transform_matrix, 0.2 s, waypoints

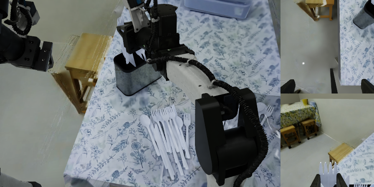R 487 99 274, 60 77 -22, 78 -62 -4, 22. L 282 278 303, 48 2 -88, 2 -100 -2, 94. Camera -143 -79 777, 62 13 -78, 20 -98 0
right matrix: 0.170 0.782 0.600 0.487 0.150 -0.622 0.768 0.099 0.974 -0.041 -0.223 0.274; gripper: 0.022
left matrix: 0.877 0.018 0.480 0.282 0.008 -1.000 0.022 0.278 0.480 -0.016 -0.877 0.303; gripper: 0.094

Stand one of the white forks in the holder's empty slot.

right matrix: 0.108 0.768 0.631 0.501 0.111 -0.641 0.760 0.106 0.988 -0.012 -0.154 0.293; gripper: 0.000
